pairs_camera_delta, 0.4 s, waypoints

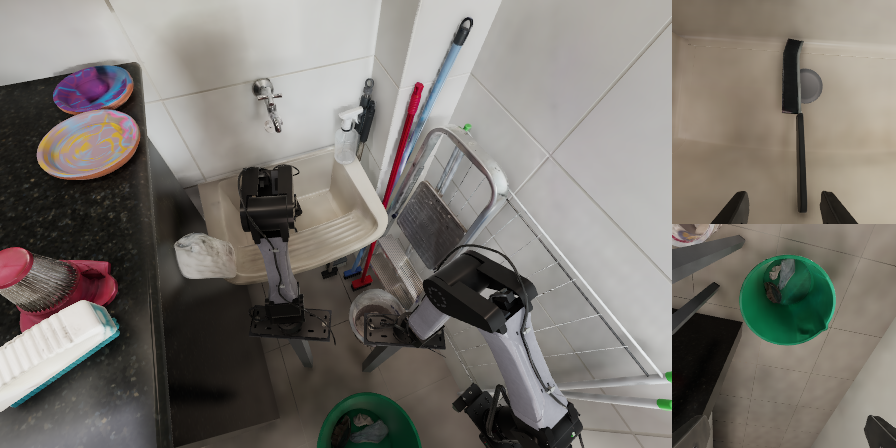R 298 439 665, -14 56 81, 56 72 -40, 92. L -176 -36 1044, -16 10 98, 91 -38 18, 43. Camera 1055, 2 -51 -86

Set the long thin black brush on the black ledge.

R: position x=+0 y=+0 z=+0 grip=+1 | L: position x=+6 y=-9 z=+31 rotation rx=+0.2 ry=+2.3 rz=+0.2 grip=-1
